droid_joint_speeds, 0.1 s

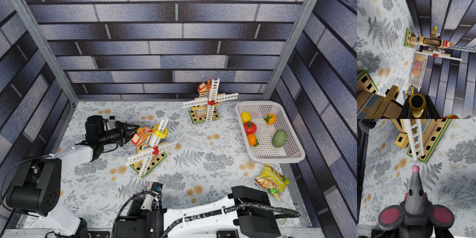R joints 93 97 68 -36 45 101, 102 80 129, 69 33 -65, -11 -83 -54, 41. L joints -7 95 49 23 47 -77, 412 127 159, 53 -80 -28, 22 -19 96, 18. Camera -120 -59 874, 64 0 -77, 0 -100 0

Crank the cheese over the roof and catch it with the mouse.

[-0.03, 0.86, 0.45, 0.87, 0.24, -0.28, 1.00, 0.01, -0.10, 0.02, -0.11, 0.01, 0.00, 1.00]
